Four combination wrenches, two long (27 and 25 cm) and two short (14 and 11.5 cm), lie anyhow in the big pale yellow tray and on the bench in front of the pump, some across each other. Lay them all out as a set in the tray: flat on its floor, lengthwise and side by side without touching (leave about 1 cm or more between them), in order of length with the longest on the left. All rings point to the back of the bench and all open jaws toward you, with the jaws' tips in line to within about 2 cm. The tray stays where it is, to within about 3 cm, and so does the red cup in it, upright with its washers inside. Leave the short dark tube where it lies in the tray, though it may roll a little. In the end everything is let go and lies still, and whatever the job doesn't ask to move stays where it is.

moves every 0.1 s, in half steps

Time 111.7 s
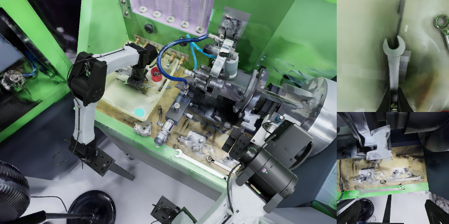C566 R560638283526588540583500445095 L460709381477597508535501593010

L500526500
L499532499
L500522503503500500519
L503512506503500500519
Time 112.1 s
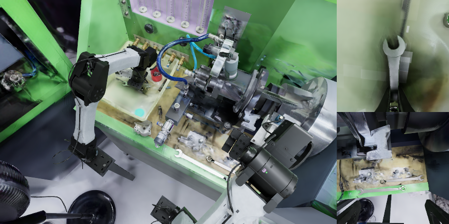C566 R560638283526588540583500445095 L460711380475597507536502593013

L504510507503500497515
L505508509
L505508509
L505508509
L503500506501500499500
L501492501500500500500
L500468500497504500500
L499442499497506500500
L503410506497530497500
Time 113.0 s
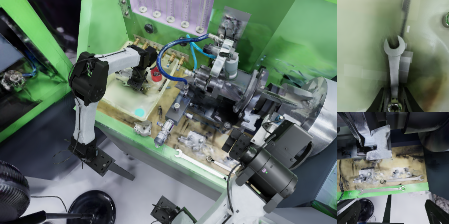C566 R560638283526588540583500445095 L460710380475597506537503593028

L505386509499552496500
L505390509499586493500
L507400510500612492500
L503428506499628493500
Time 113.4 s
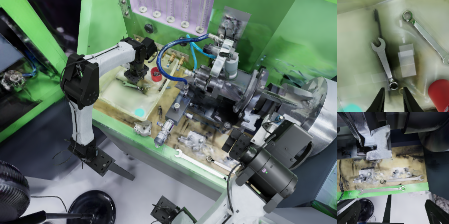C566 R560638283526588540583500445095 L462698382483598514569501572028

L496454504496634496500
L494470503494638497500
L500470506496640496500
L503468506499640493500
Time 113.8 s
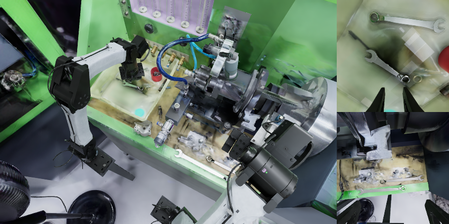C566 R560638283526588540583500445095 L460697380493599514597504526028

L505464506500640492500
L504464504502640493505
L503466503500642494505
L501466501502642496500
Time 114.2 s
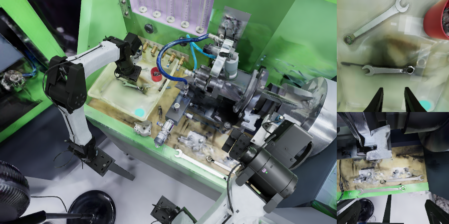C566 R560638283526588540583500445095 L459696380504600509589500455032

L499464501502642496500
L501464504502640496500
L501468507500640497500
L501480504499640499500
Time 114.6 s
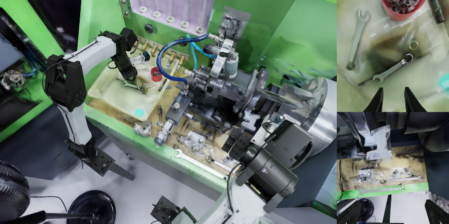C566 R560638283526588540583500445095 L458694381509600504544500410032

L499488501499640501500
L500500503500632503500
L501508507503624500500
L503526509501594499500
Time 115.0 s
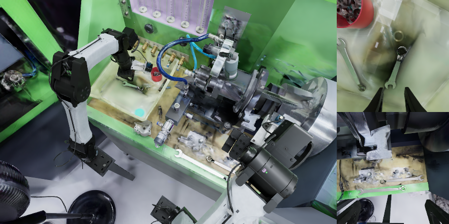C566 R560638283526588540583500445095 L457696382507600498491499400032

L501542507503566497500
L501538504502538496500
L499532499500520497500
L500514503500510497500
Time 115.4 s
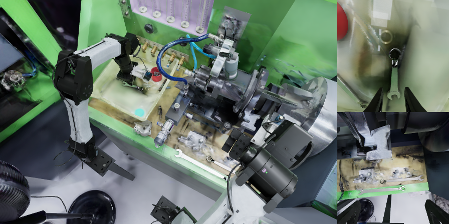C566 R560638283526588540583500445095 L457703381505600495466497406032

L503502506502504496500
L501496504
L500494503
L499494501
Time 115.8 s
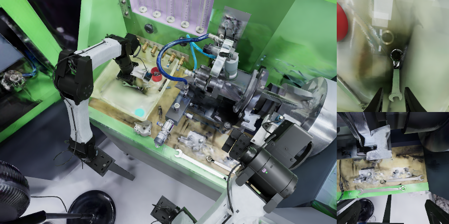C566 R560638283526588540583500445095 L457704381506600496465498406032

L499494501
L500494500
L503494500
L504494499
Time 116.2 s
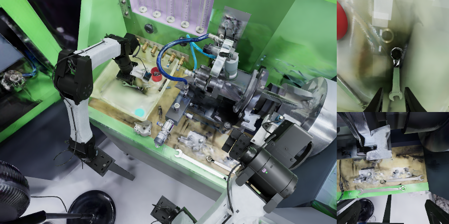C566 R560638283526588540583500445095 L456704382506600496464498407032

L504494499
L503494500
L503494500
L500494500
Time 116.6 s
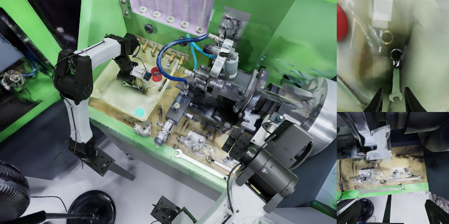C566 R560638283526588540583500445095 L457704381507600495464498407032

L500494500
L498512504
L495528507504500499500
L494542505
L492554500
L494550500
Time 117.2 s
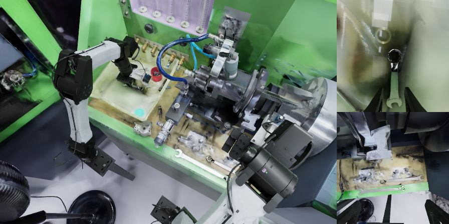C566 R560638283526588540583500445095 L456707381507600495465498407032

L497544503501500499500
L500540503
L499540499499500501500
L499534496497500503468
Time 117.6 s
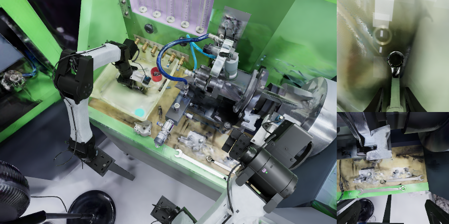C566 R560638283526588540583500445095 L455711381508600496465499406023

L499528496497500503468
L499522496499500501487
L499522496499500501488
L499522496499500501488
L496516493497500503490
L495508488494500503490
L494482484493498504490
L492458483491496505490
L497422479491480505490
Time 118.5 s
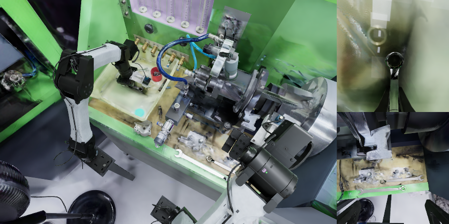C566 R560638283526588540583500445095 L455711380507600493465496406013

L506386486497466503490
L522390480501432501490
L531400469503406500490
L540430452501390499490
